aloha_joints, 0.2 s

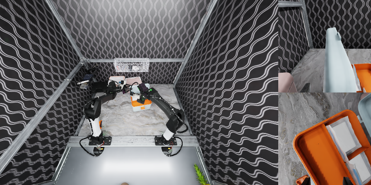R joints 35 96 95 -60 -5 -39, 325 -54 217, 32 35 -88, 93 -29 23, 41. L joints -14 114 77 38 64 6, 455 33 256, 21 -98 0, -97 -20 -11, 42. Camera -119 -57 879, 63 0 -78, 0 -100 0
[-0.249, 1.992, 1.340, 0.666, 1.117, 0.099, 0.44, 0.615, 1.678, 1.650, -1.049, -0.094, -0.680, 0.42]

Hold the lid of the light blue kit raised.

[-0.241, 2.021, 1.350, 0.665, 1.133, 0.083, 0.38, 0.562, 1.807, 1.769, -1.125, -0.203, -0.980, 0.42]
